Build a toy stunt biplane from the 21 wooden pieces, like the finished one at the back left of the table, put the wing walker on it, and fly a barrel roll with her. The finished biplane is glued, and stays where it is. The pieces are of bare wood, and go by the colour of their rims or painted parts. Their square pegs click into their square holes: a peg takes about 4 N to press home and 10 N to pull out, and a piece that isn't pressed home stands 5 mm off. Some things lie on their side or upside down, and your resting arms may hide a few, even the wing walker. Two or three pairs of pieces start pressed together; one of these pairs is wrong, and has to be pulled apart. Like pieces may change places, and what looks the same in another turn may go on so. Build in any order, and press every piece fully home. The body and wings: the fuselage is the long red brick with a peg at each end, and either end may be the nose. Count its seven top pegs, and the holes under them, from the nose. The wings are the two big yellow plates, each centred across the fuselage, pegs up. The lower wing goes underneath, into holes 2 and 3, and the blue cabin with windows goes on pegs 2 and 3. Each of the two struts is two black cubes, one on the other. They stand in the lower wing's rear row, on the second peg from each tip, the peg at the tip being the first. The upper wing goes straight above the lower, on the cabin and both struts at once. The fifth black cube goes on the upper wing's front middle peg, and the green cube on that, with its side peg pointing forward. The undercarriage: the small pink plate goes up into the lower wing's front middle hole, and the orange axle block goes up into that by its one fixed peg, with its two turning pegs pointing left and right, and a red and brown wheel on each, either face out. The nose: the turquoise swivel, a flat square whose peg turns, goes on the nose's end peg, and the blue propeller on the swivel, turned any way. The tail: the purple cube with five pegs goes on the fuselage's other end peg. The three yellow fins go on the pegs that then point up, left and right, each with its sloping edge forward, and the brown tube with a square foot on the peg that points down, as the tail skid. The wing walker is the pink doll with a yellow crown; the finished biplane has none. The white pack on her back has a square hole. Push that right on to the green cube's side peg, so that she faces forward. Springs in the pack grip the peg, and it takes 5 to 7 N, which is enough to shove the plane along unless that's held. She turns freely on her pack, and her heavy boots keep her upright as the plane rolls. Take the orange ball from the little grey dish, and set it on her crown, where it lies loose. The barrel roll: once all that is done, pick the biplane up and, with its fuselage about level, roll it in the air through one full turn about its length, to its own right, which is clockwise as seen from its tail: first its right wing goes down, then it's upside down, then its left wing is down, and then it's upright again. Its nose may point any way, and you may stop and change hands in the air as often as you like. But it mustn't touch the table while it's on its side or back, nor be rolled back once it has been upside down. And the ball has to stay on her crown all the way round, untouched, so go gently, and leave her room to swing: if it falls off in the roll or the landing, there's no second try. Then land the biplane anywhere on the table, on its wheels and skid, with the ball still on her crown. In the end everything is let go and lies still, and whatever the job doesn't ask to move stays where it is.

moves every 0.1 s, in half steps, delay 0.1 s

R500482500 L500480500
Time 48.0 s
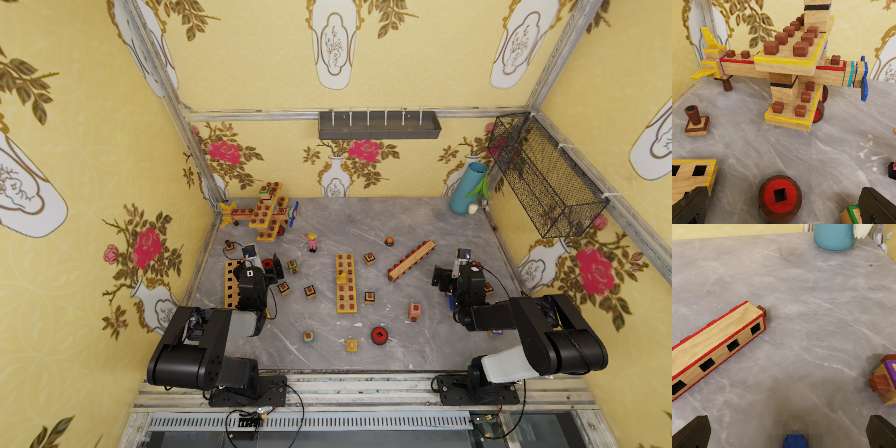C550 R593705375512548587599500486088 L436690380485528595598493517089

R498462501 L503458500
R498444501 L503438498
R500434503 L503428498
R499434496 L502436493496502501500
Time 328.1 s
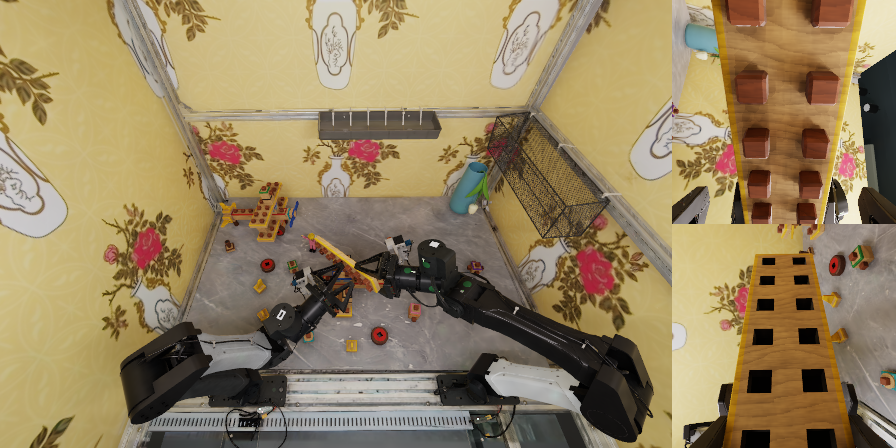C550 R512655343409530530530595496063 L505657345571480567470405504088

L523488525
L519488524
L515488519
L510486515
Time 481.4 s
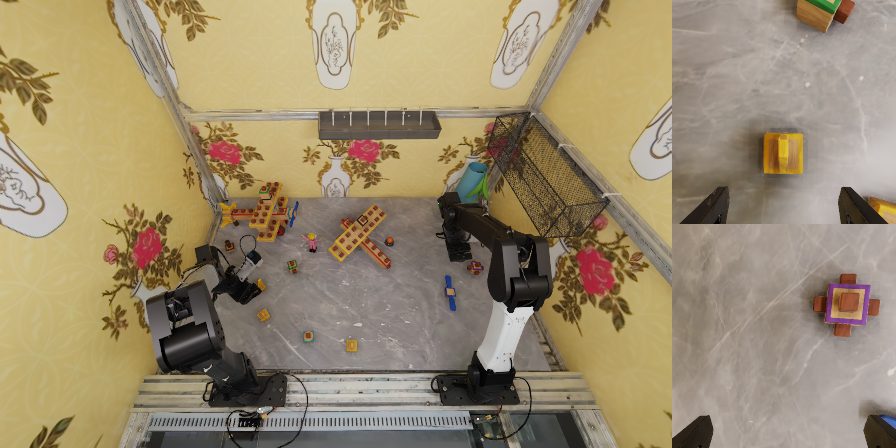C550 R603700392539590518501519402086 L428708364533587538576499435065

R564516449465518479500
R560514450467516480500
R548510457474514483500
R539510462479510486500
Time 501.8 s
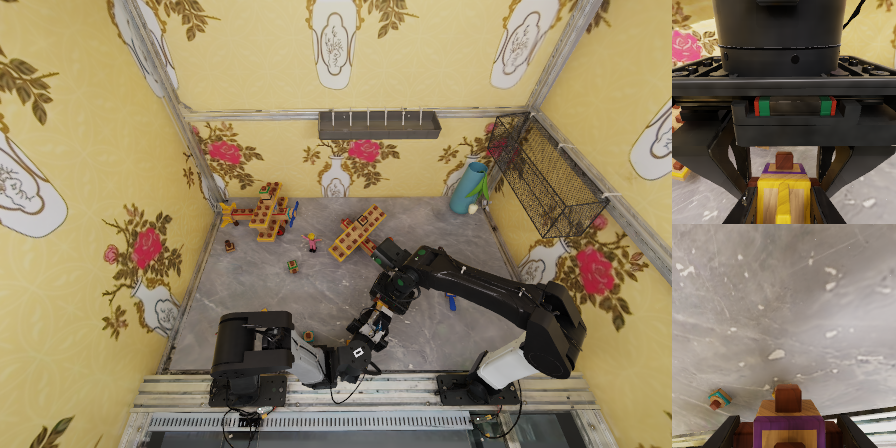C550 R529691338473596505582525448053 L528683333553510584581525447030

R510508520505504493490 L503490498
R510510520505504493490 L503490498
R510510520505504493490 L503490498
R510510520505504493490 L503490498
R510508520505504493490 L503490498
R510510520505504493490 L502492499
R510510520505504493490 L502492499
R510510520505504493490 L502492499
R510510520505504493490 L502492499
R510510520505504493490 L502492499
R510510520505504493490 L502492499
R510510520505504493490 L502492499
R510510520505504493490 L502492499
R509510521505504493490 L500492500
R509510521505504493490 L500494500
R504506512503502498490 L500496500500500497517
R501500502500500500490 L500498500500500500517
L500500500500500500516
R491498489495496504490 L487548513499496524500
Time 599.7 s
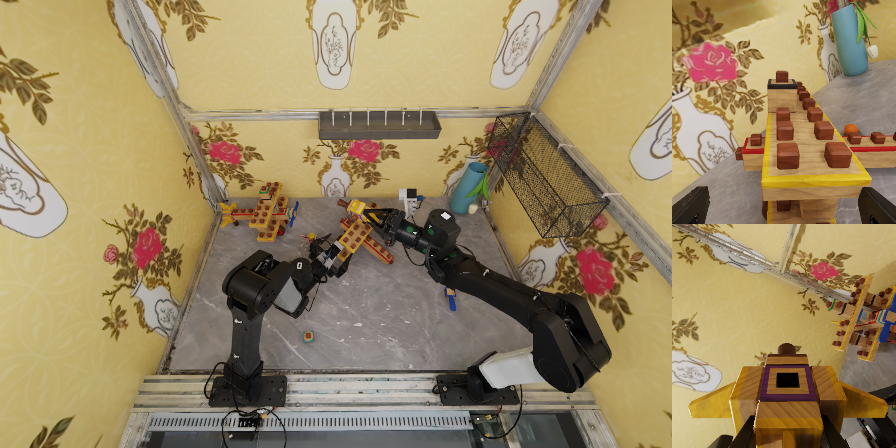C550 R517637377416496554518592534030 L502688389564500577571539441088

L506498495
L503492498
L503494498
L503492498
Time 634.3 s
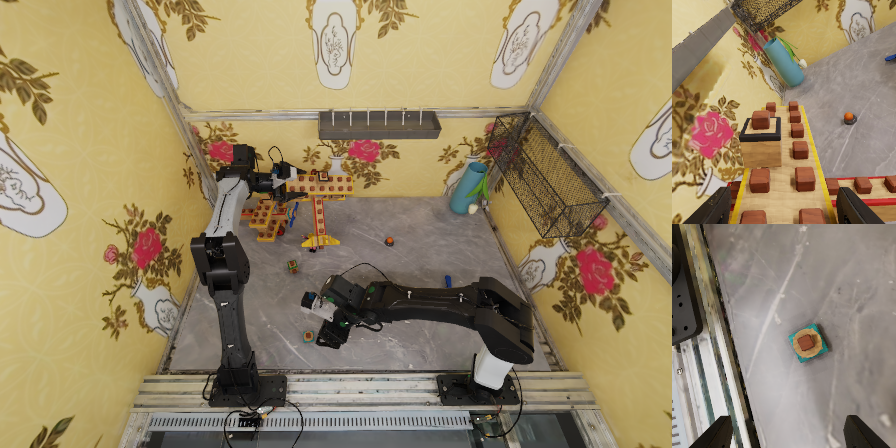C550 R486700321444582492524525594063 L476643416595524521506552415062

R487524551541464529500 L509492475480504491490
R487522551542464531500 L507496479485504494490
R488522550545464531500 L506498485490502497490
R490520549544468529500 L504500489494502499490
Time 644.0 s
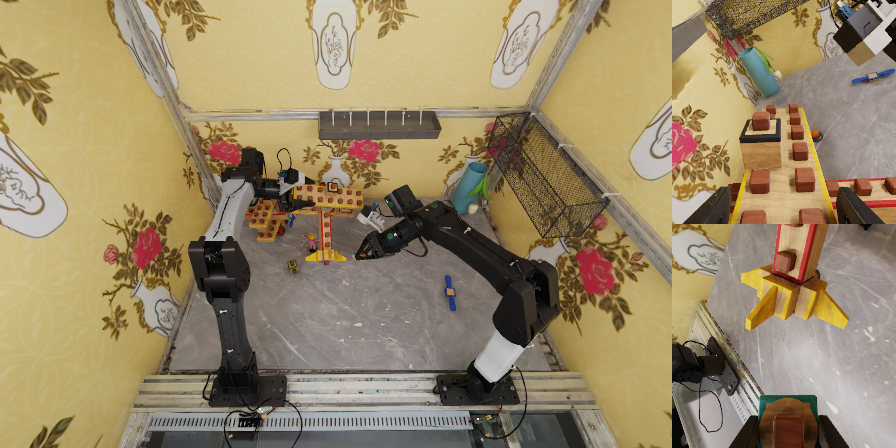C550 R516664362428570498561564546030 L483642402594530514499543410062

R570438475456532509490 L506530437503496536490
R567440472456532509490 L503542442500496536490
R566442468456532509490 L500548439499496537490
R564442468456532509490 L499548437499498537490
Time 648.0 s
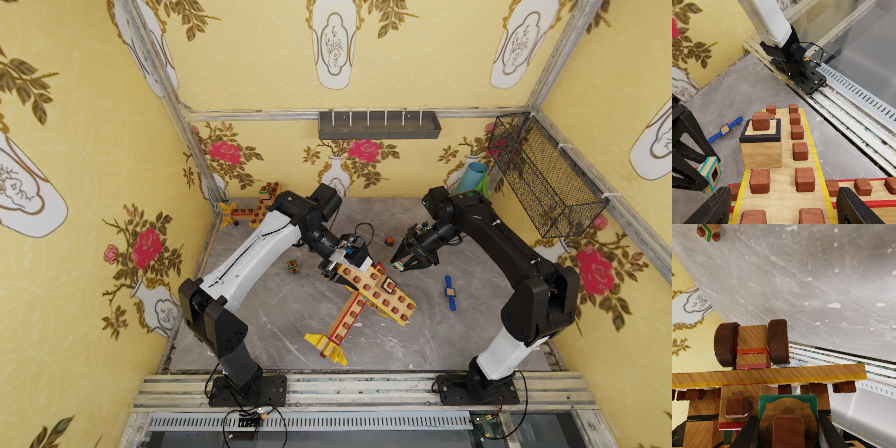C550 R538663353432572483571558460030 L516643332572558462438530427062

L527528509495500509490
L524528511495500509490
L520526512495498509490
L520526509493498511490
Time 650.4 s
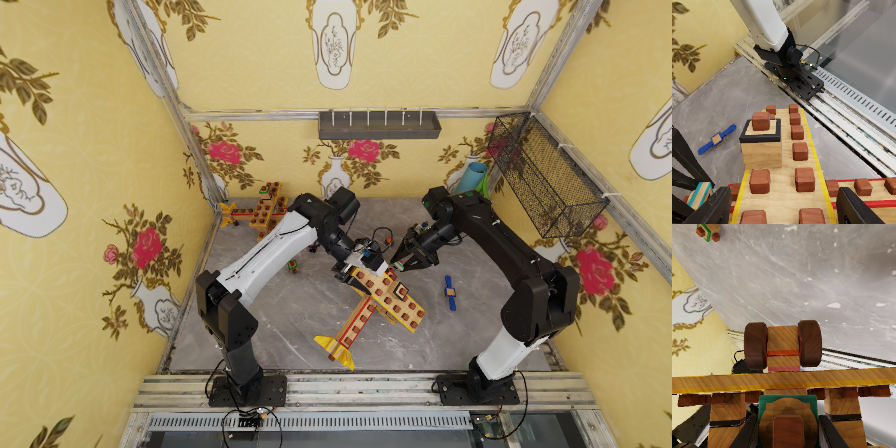C550 R538663353432572483571558460030 L522646331569559459435525428062

R497502502501498504490
R497506505503498508490
R494506502503498508490
R492504496501498507490
R489498496502498506490
R489496496502498506490
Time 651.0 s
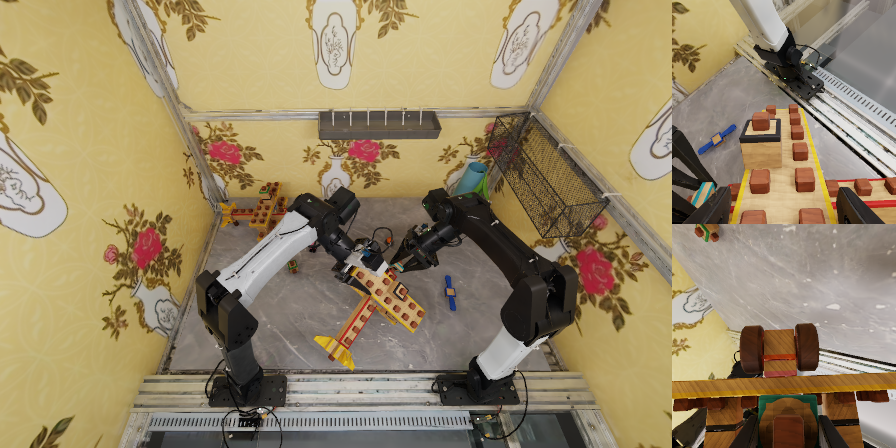C550 R538665353432571483571558460030 L522646331569559459435525428062

R491496495
R493494495
R493494495
R493492495
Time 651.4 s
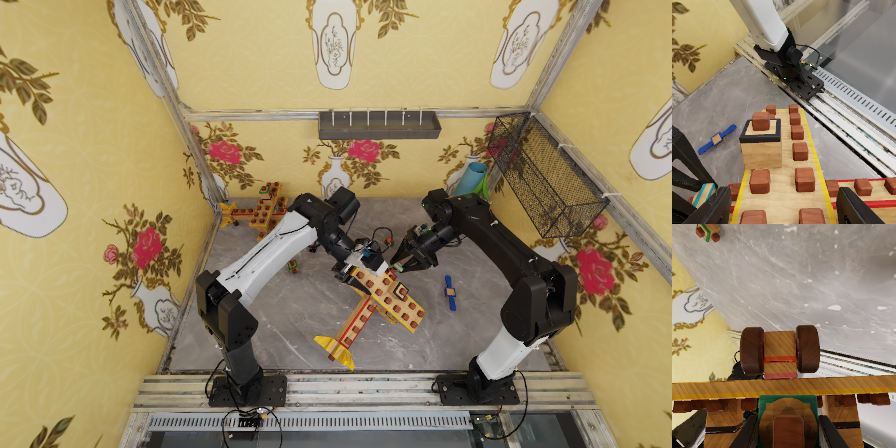C550 R538665354431571483570559460030 L522646331569559459435525428062

R492492493
R493492495
R495494494
R495492494
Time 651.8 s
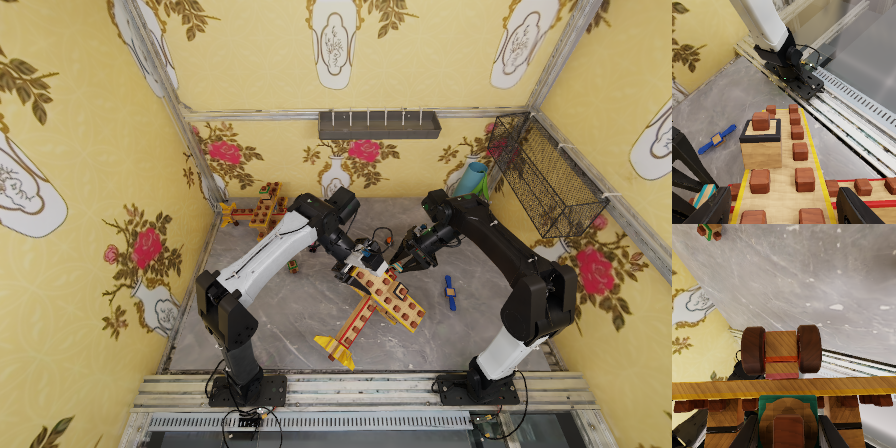C550 R538665354430570482570560460030 L522646331569559459435525428062

R495494494
R496494495
R498498497
R498502497
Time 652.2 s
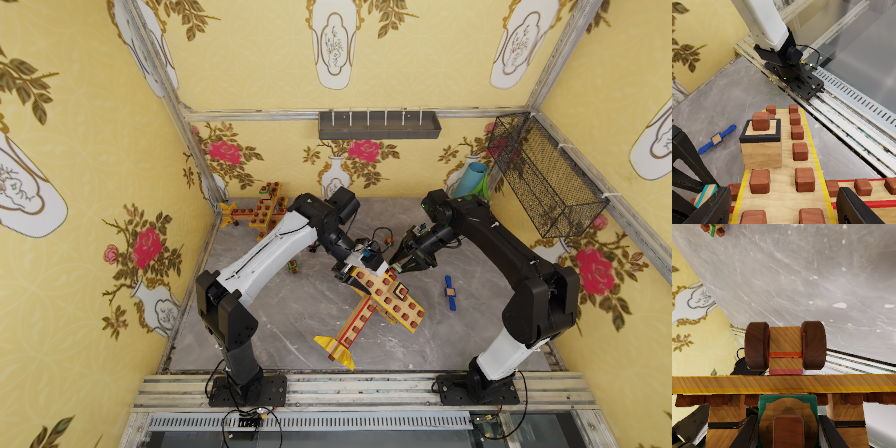C550 R537664353430569483569561461030 L522646331569559459435525428062

R498502497
R498502497
R499500496
hold
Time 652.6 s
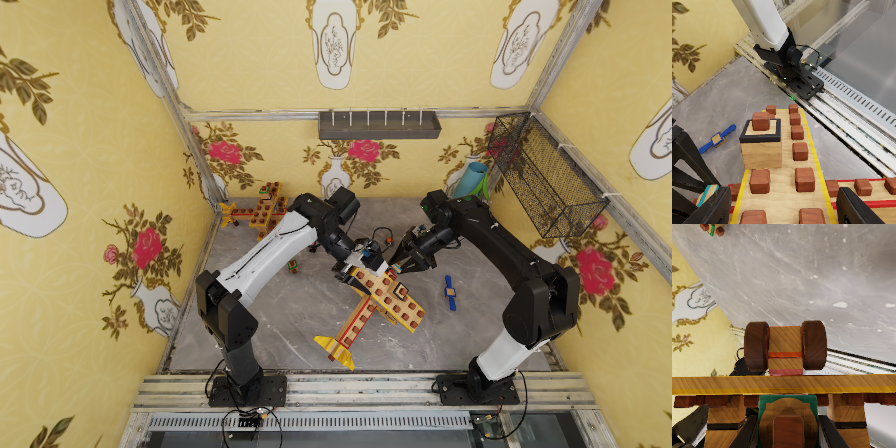C550 R536664352430569483569561461030 L522646331569559459435525428062

hold
hold
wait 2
R494502487494498499490 L507492512509500493490
R489502473491496502490 L514484524519500485490
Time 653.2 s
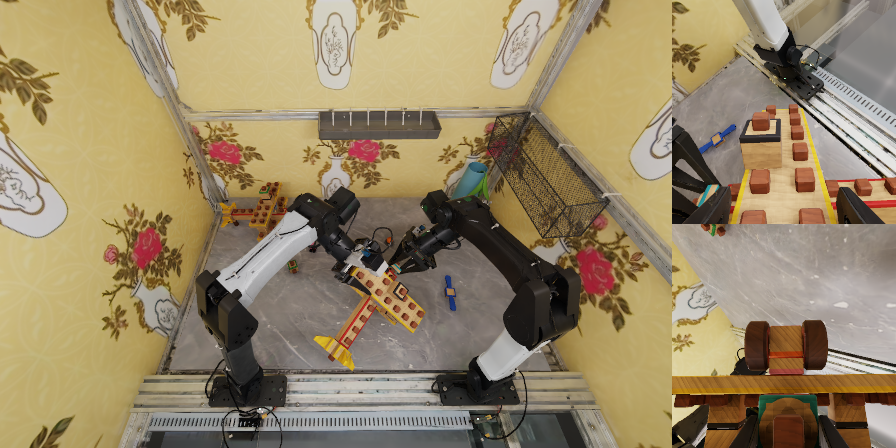C550 R536664352430569483569561461030 L522646331569559459435525428062

R485504461487494503490 L521478537527502479490
R482502455482494504490 L529472546536504474490
R482502451478494505490 L533466555542504469490
R483500447475494504490 L540458563550504463490
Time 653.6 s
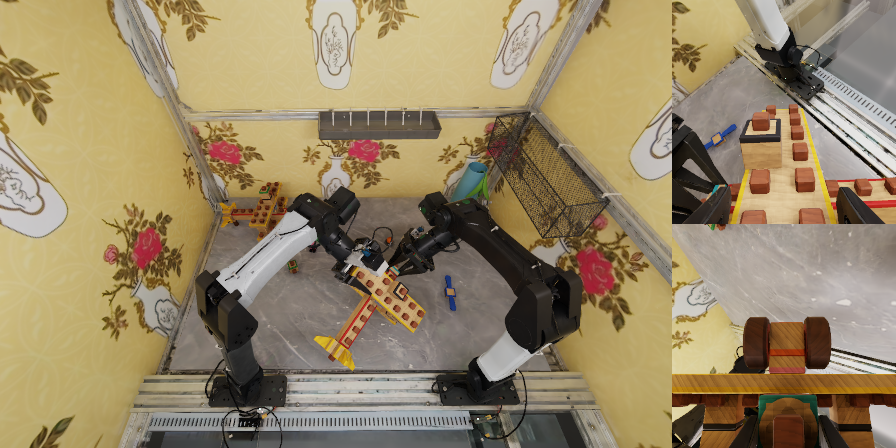C550 R535665351429568483569562462030 L522646331569559459436524427062

R484498444472492504490 L544454572557506460490
R484498438470492504490 L552446582565506454490
R484496441470492504490 L550448583564506455490
R484494441470492504490 L549450581564506455490
R488496456477494503490 L540462563550504463490
R491496469484496502490 L530474548536504474490
R495498481490498500490 L522484531524504481490
R498498491494498499490 L514494517514502489490
R499498496497500500490 L511496514511502491490
R500500503499500498490 L505502506505502496490
R502500509503502498490 L500504497498502501490
R503500513 L497506492495500504490
R505500516506502498490 L493508488491500507490
R506500518508502497490 L489510483487500510490
R509500521508504497490 L488512481486500511490
R509500524509504495490 L485514478483498514490
R508500527512504496490 L481516476480498516490
R507502525511504494490 L481514476481498515490
R509504524509504495490 L481512476481498515490
R509504524509504495490 L481512476481498515490
R509504524511504494490 L483512478481498515490
R509504524511504494490 L483514478481498515490
R509504524509504495490 L481514476481498515490
R509504524509504495490 L483512478481498515490
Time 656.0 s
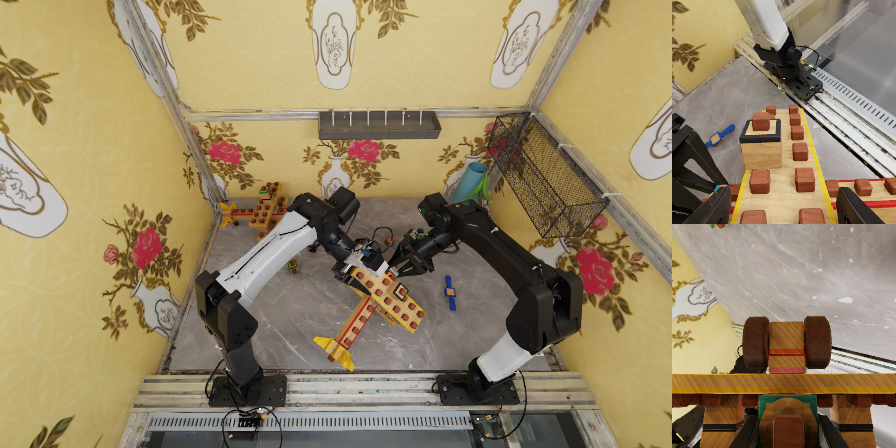C550 R534665350429568483569562462030 L522646331569559459436524427062

R507502522510502497490 L483512478481498515490
R507502522510502497490 L483512478483498514490
R507502522510502497490 L483512478483498514490
R507502522510502497490 L483512478483498514490
R506502521510502497490 L484512480483498514490
R506502521510502497490 L483512478483498514490
R506502521510502497490 L483512478483498514490
R506502521509502495490 L484512477483498514490
R506502521509502495490 L484512477483500514490
R506502521509502495490 L484512477483500514490
R506502521508502497490 L484512477483498514490
R506502521508502497490 L484512477483498514490
R503502510504502499517 L484512477483498514490
R500500500500500500517 L484512477483500514490
R500502500500500500516 L484512477483500514490
R494496479490498503500 L499504496
R501482476487496506500 L516496518513504487490
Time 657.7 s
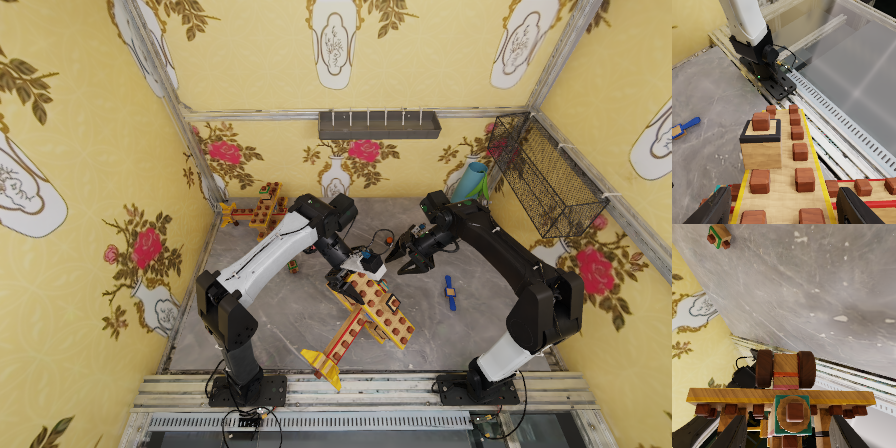C550 R536666354430571489569562464046 L517648325561561450435502424062

R513468474487494506500 L522496528519504482490
R531458475490494503500 L521496527519504482490
R541458468493492501500 L520496525516502485490
R548486457498488491517 L516496520513502487490
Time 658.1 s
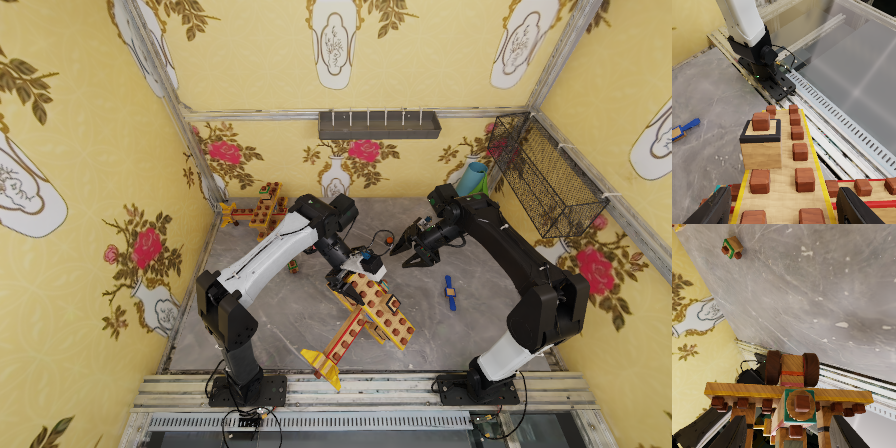C550 R541660358430572495569564466046 L518647326563561452434509425062

R549506449508486484517 L513498513508500491490
R546512446517486479509 L509498508505500496490
R547516447523488477500 L505498503
R547520460526490475500
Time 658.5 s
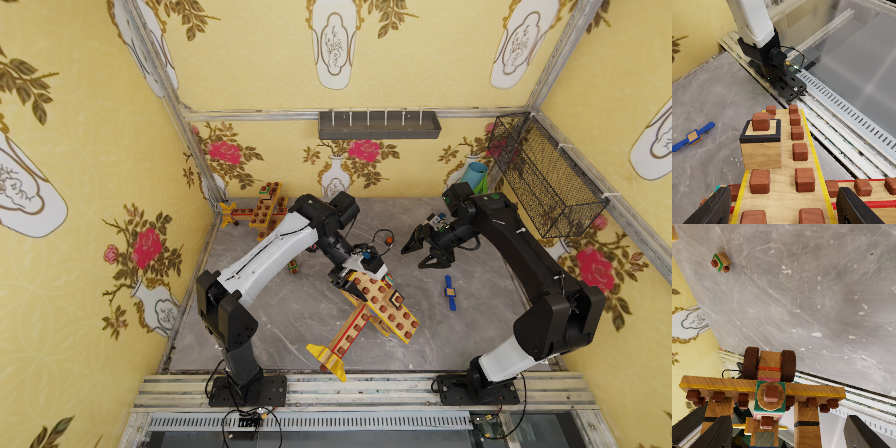C550 R550660355439579504576560475063 L520647328565561454434514426062

R546526471527490473500
R547536478527492473500
R548542483527492473500
R550550486529494472500
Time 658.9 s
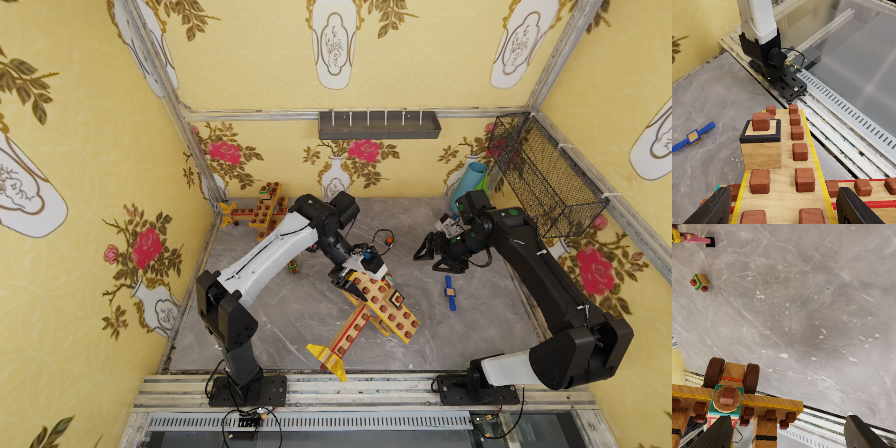C550 R559663354452585520585551486063 L520647328565561454434514426062

R548554490530494471500
R549564492529496469500
R550568496531496468500
R550574499529498469500
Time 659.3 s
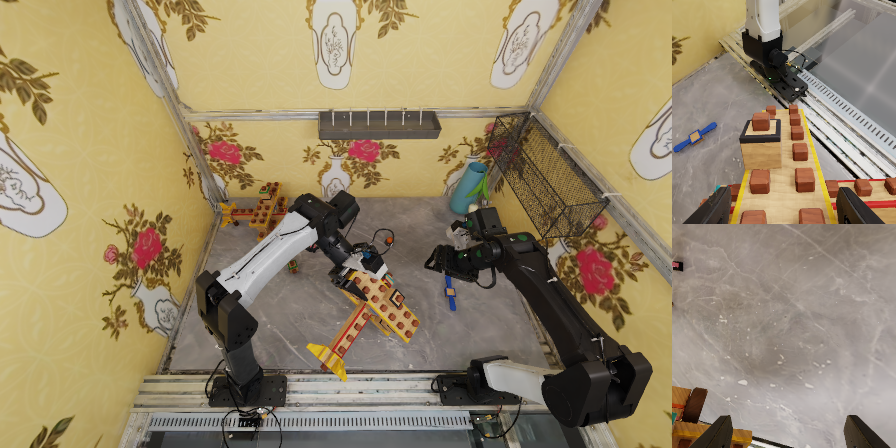C550 R569671353467587537592538492063 L520647328565560454435514426062

R548578500529498469500 L500504500
R534562501523498477500
R530562499521498478500 L500504500
R533564500521498478500
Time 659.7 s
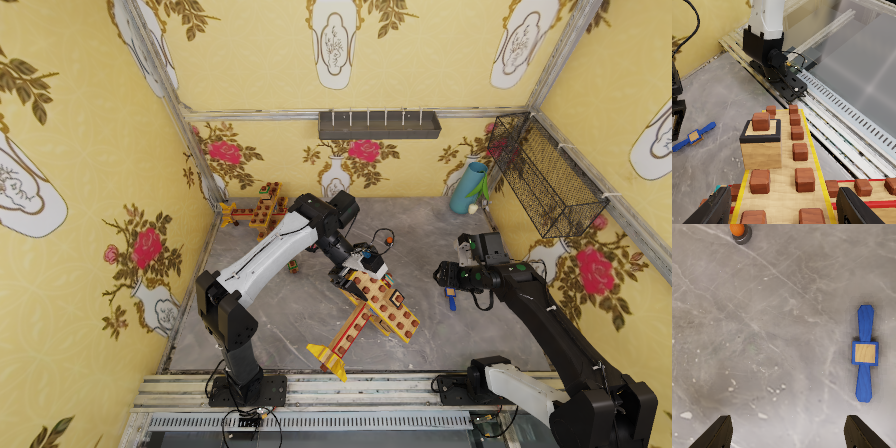C550 R576681353480585549596526493063 L520647328565561454435514425062

R531570494518498478500
R533574490517500476500
R533574490520500477500
R531572488518502478500
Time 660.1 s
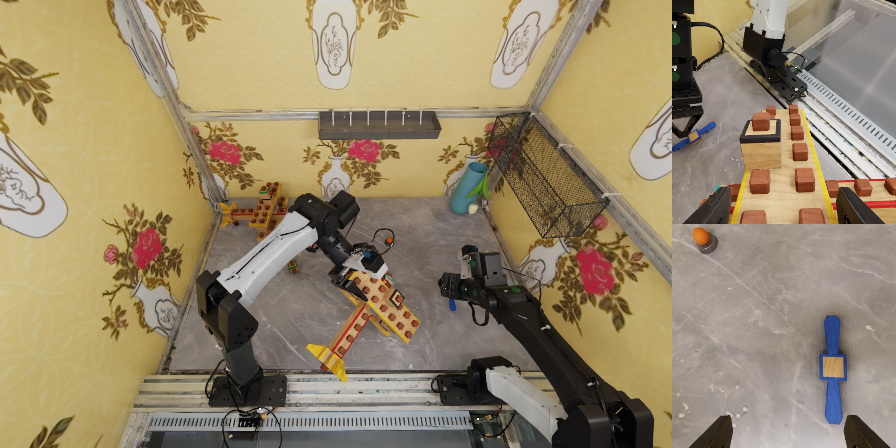C550 R583691352493580559599515492063 L520647328565561454435514425062

R531566488517502479500
R525554493516500482500
R519548492513500484500
R514544492510498487500
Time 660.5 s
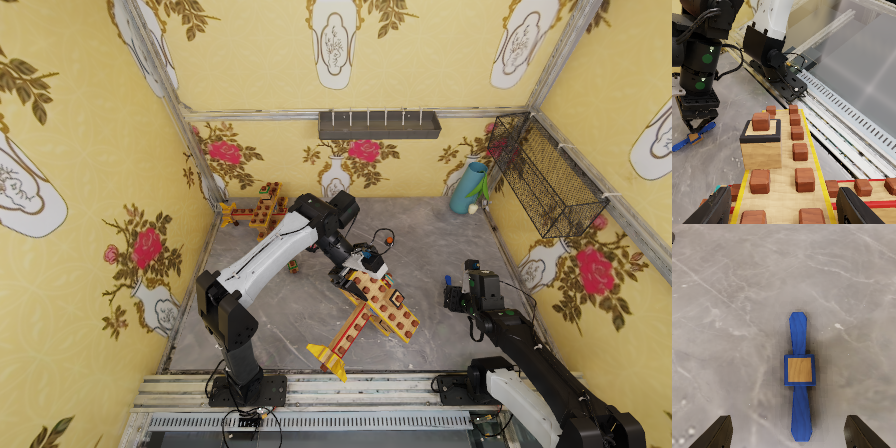C550 R590701351505574567599505487063 L520647328565561454435514425062

R507536492505496491500
R499532498502494493500
R492530503499492498500
R489530506497492500500
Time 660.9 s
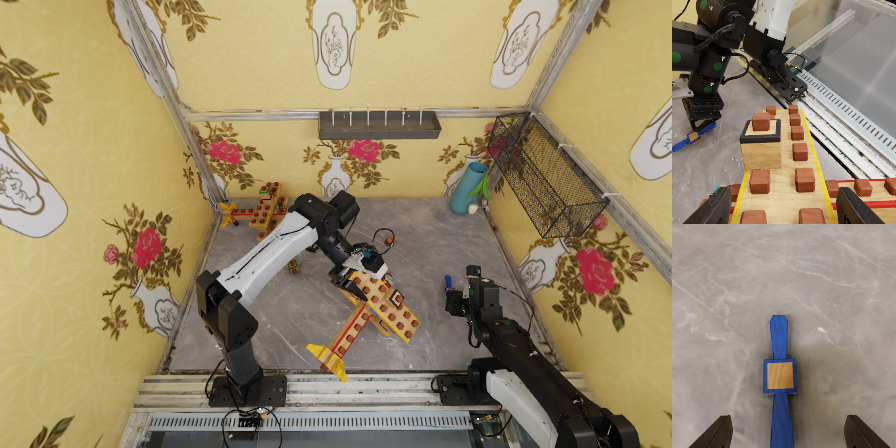C550 R593703352511568572599500485063 L520647328565561454435514425062

R488536501493492501500
R487538500493490501500
R487538500493490501500
R488530497494490502500
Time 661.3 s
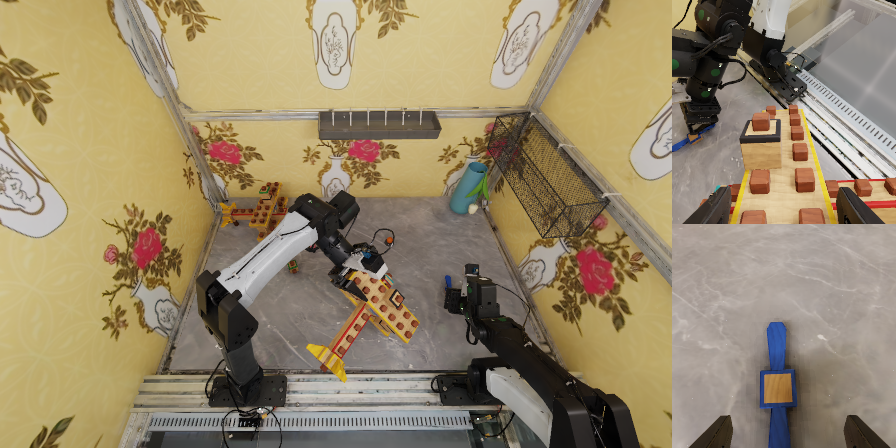C550 R594706354512569572599499484063 L520647328565561454435513425062

R484526492494490502500
R483524488492490503500
R480528485490488503500
R481530482490488503500
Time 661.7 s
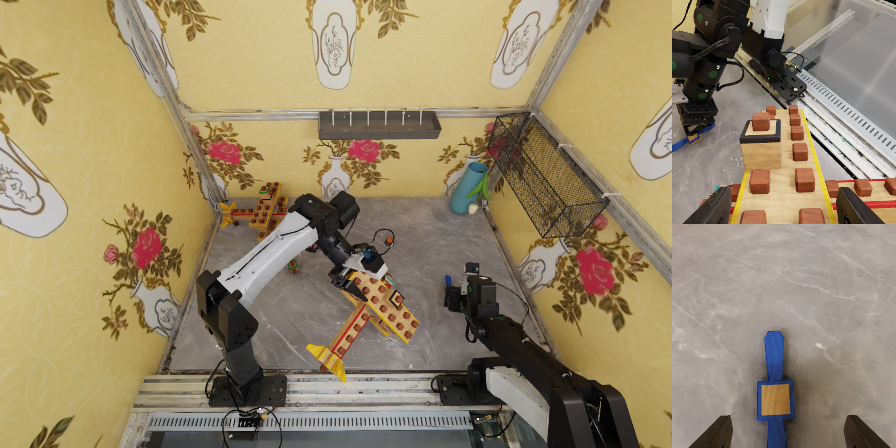C550 R594706355512567573599499484063 L520647328565561454435513425062

R481530482490488503500
R482526484490490503500
R484516490492492503500
R489510493495496504500
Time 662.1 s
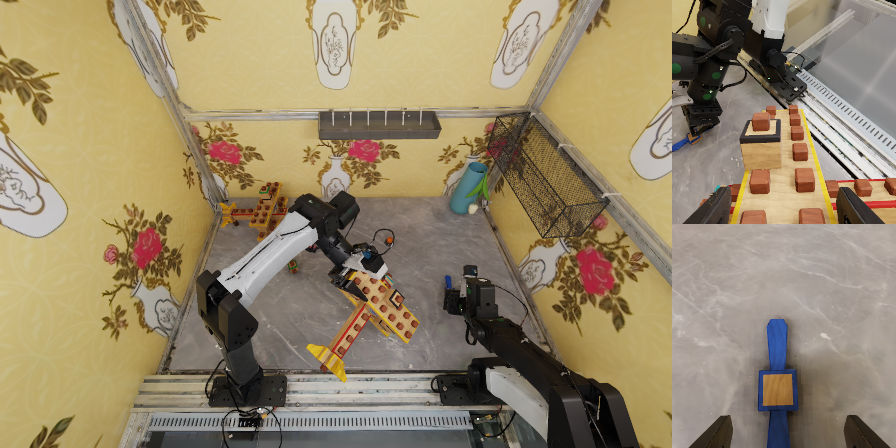C550 R593708354510569571599499486063 L520647328565561454435513425062

R492508493
R495508494
R498506494
R499504496
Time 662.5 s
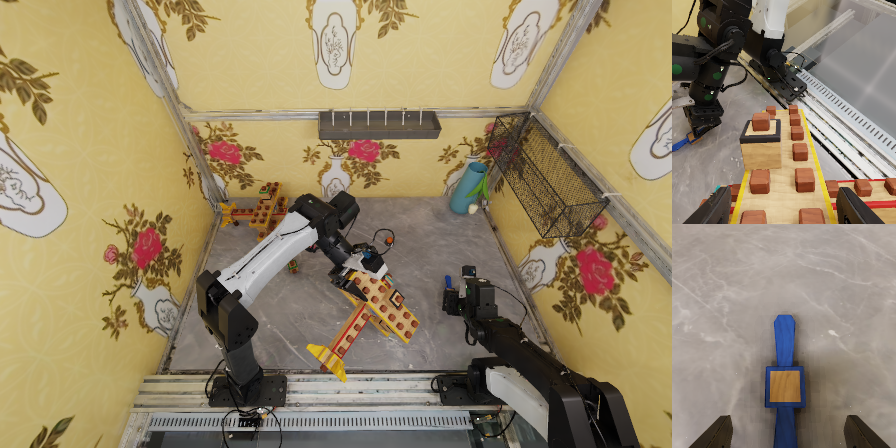C550 R592709353508570571599500488063 L520647328565561454435513425062

R500502497
hold
hold
hold
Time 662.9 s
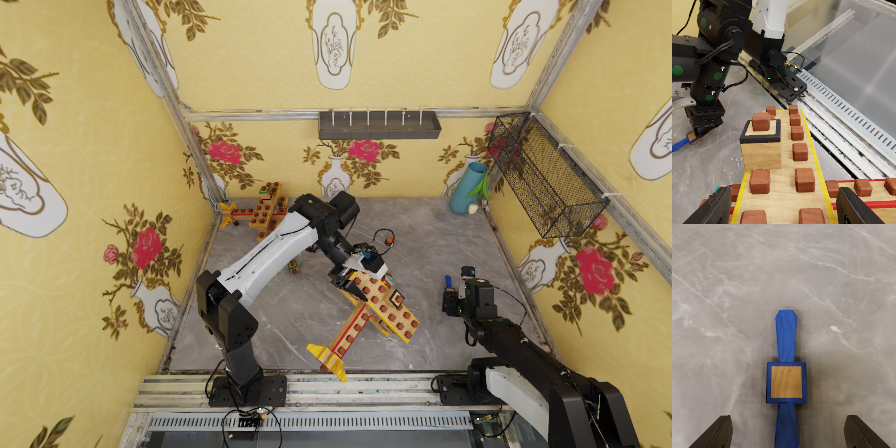C550 R592710353508571570599500488063 L520647328565561454435513425062

hold
R503510508
R503520513499500498500
R504524528
R505518539507500499500
R504500540513500500500
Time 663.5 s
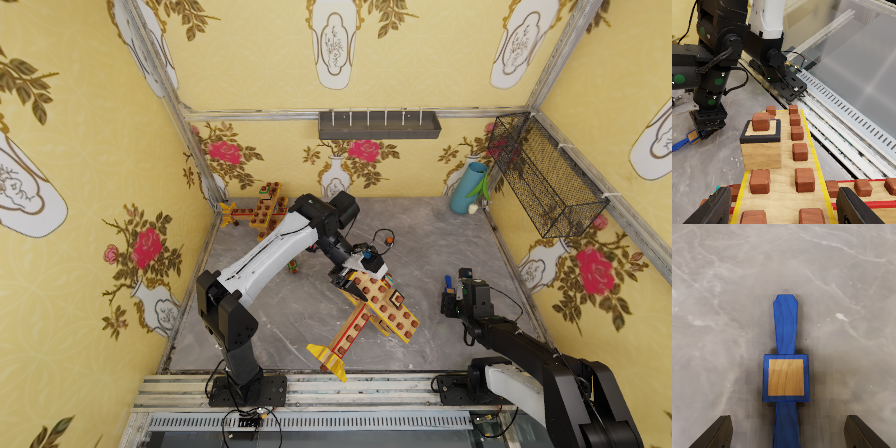C550 R592717353508576564599499488063 L520647328565561454435513425062

R503486546518500501500
R505484545517500499500
R505492542514498499500
R505490539513498500500
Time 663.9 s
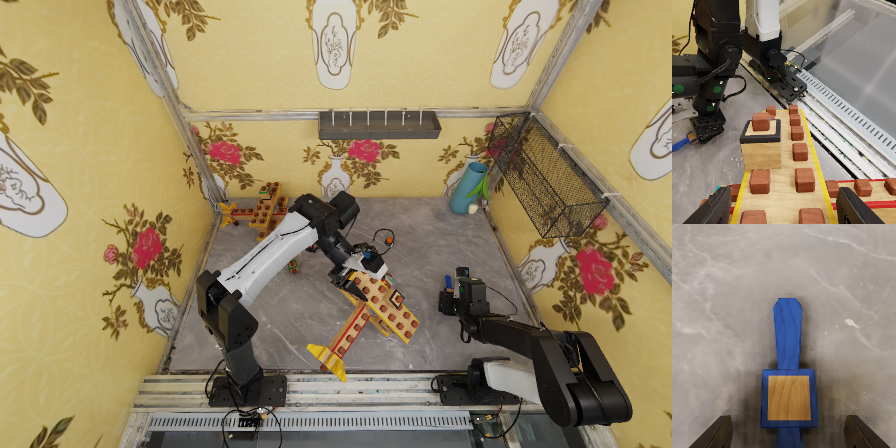C550 R592719356508575566599499488063 L520647328565561454435513425062

R504486540514498499500
R504486540514498499500
R503486536512498499500
R503486526510498500500
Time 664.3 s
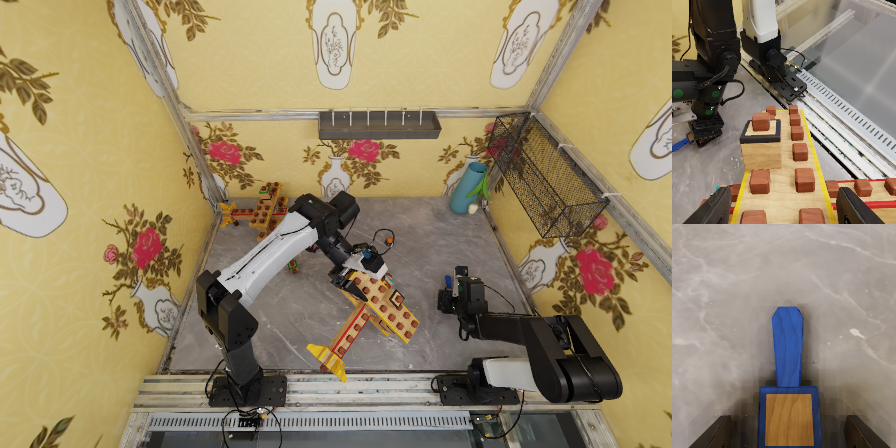C550 R592719359508573568599500488063 L520647328565561454435513425062

R502486516507498499500
R503484513507498499486
R503484513506498498486
R503484513506500498460
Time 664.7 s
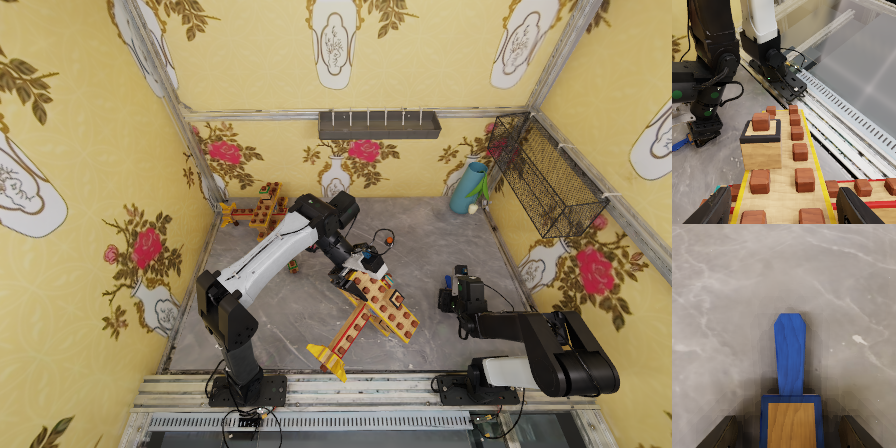C550 R592719359508573568599500488053 L520647328565561454435513425062

R503486513506500498460
R504486512506500498466
R506488511506500498471
R504488512504500499471
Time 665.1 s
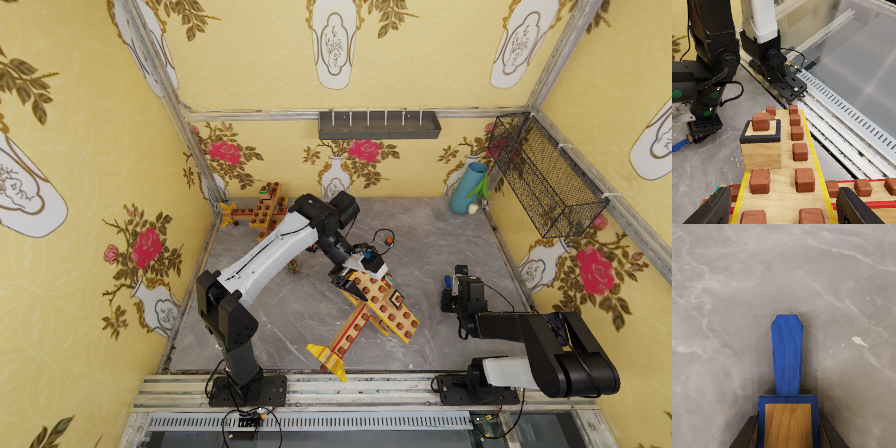C550 R592719359508572569599500488030 L520647328565561454435513425062

R503488510504500499471
R501488512
R500490510
R501496504
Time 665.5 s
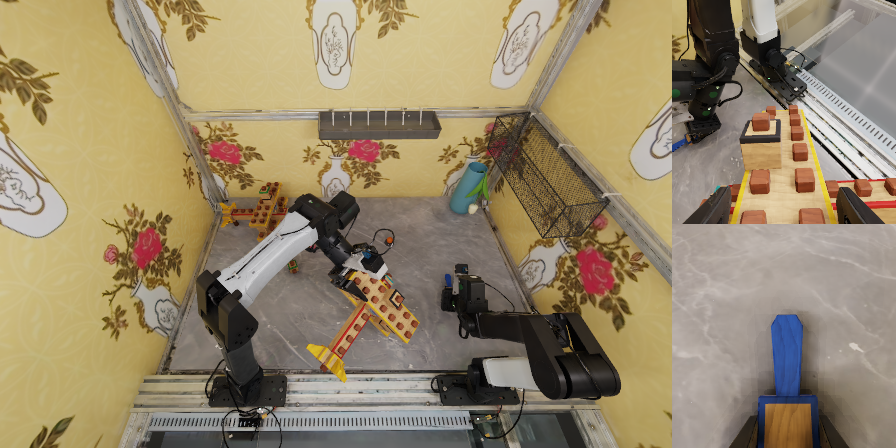C550 R592718361508571570599500489030 L520647328565561454435513425062

R501500502
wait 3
R500480503 L516504500499506493490
R501460504 L531508501500514487490
R491450505495498507490 L548516500501520482490
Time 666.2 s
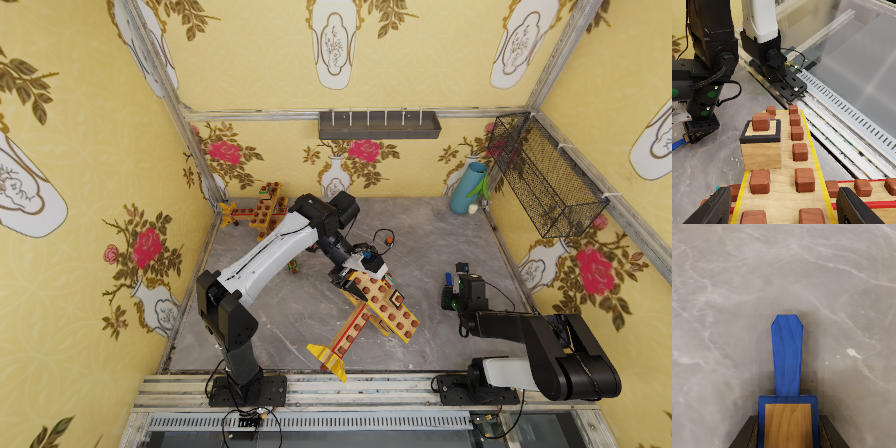C550 R593716361508570571599500488030 L520647328565561454434514426062

R481460502483496514490 L560518496500526474490
R466490489465492523490 L561506493499524470490
R455510479452490530490 L554492491500522467490
R449516471448490534490 L538480490499516473490
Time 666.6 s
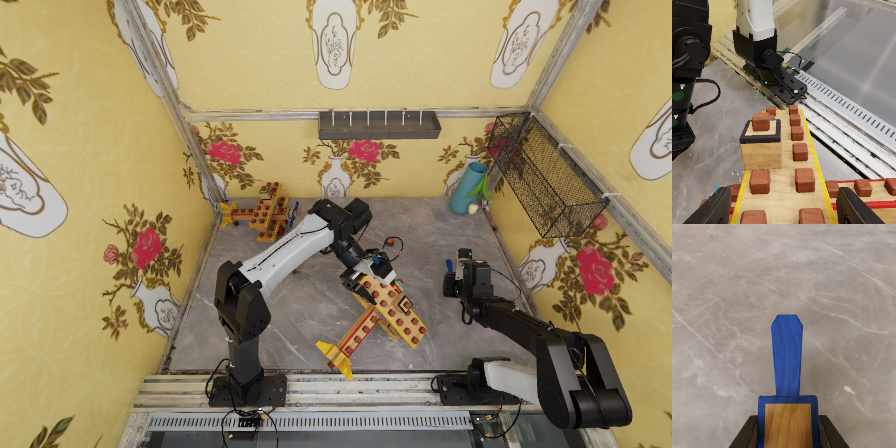C550 R590704367502572570599506492030 L527655328562557447428517433062

R447518465446490538490 L525474490498510478490
R445512459444492539490 L517472492498506481490
R445506457445492541490 L512470493498506484490
R444498452445494541490 L511472491496506485490
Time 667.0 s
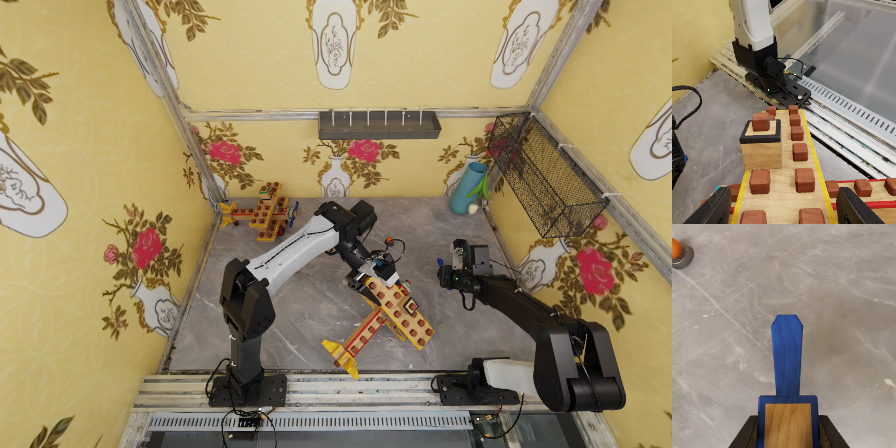C550 R584702368488582557598519494030 L529655328563556446427520435062

R445492449445496541490 L510472490497504487490
R444486445444498542490 L508476491496504488490
R444480445444500542490 L505484493497502492490
R446474441443502540490 L503490498
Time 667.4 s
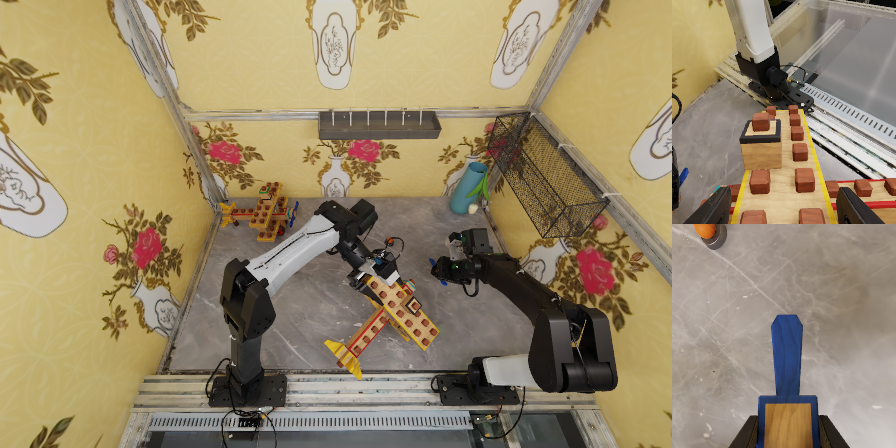C550 R576696366470587539593536491030 L530653327565552444426523436062

R446470441443502540490 L502494499
R447462440441504541490
R448458437441504541490
R449452436441506541490
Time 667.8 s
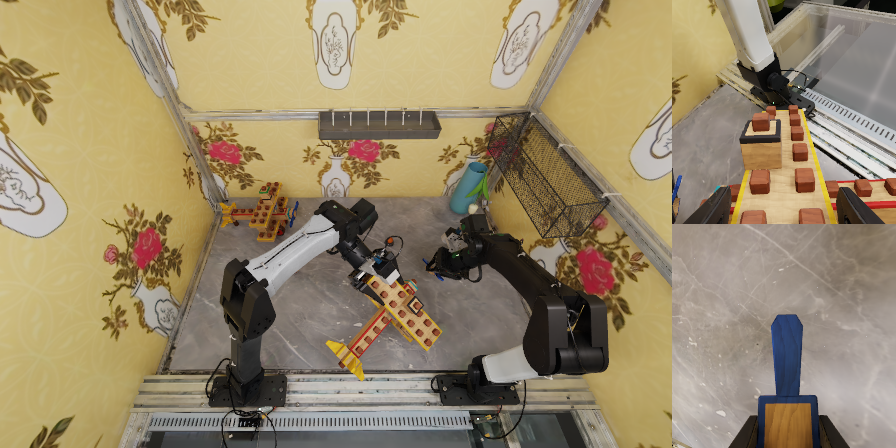C550 R571689364457587524587547484030 L531652327565551444427523436062

R449446436439508543490
R449440438438510541490
R450438440438510541490
R461456444448508531490
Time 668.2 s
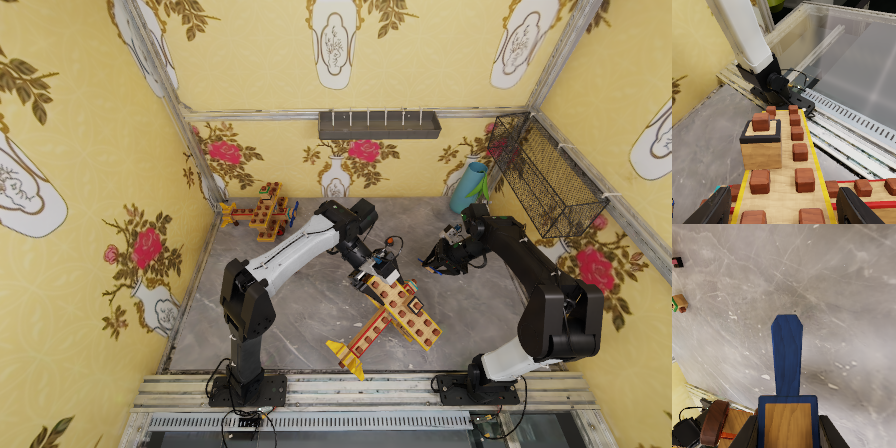C550 R564678361441581508576558470030 L531652327565551444427524436062

R464460444451506528490
R465462446454506526490
R464460452457506523490
R468464456461506521490
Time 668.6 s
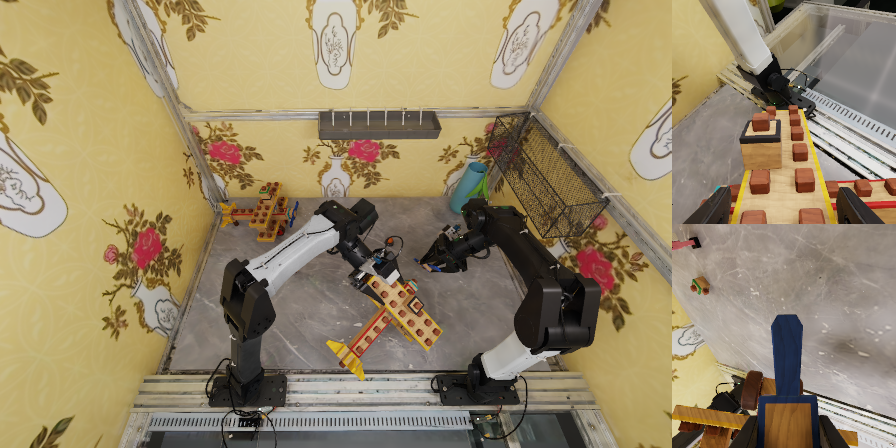C550 R561672358434575500569561461030 L531652327565551444427524436062

R471480457467504516490
R471492457472504512490
R471500457475502510490
R471504454476500509490
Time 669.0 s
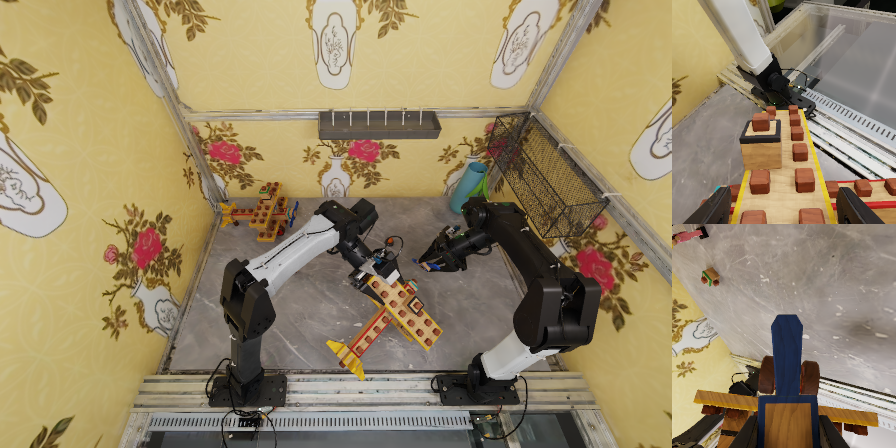C550 R559670357431572498566562457030 L531652327565551444427524436062

R472502455481500508490
R475500459485500507490
R477496462487502506490
R482496468487502506490
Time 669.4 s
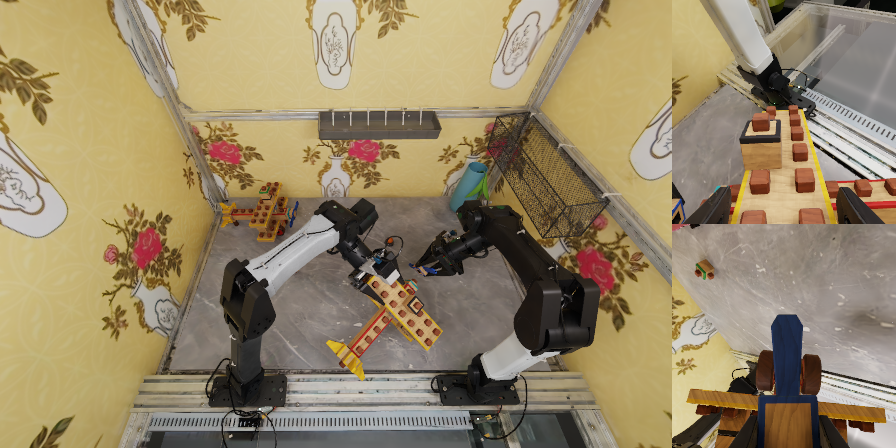C550 R556671354430572495565561455030 L531652327565551444427524436062

R485496471487502506490
R488498472485500507490
R488500472485500507490
R488500472485500507490
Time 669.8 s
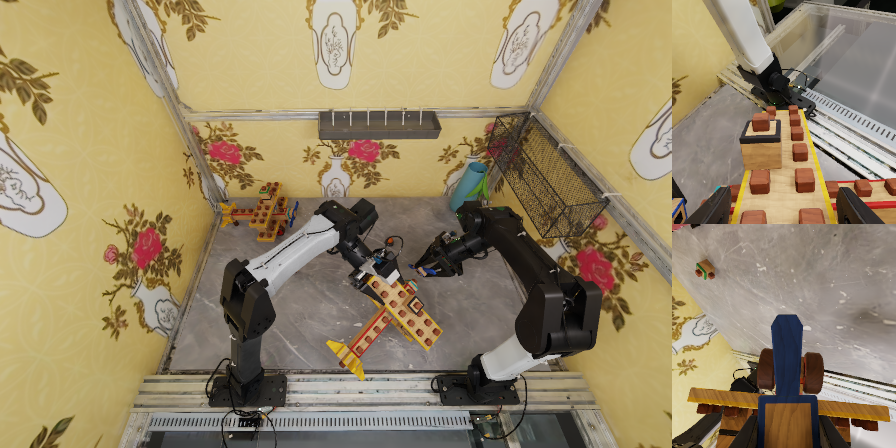C550 R556671354430572496565560454030 L531652327565551444427524436062

R488500472487500506490
R490498475488498504490
R492496481491498505490
R497496487494500502490
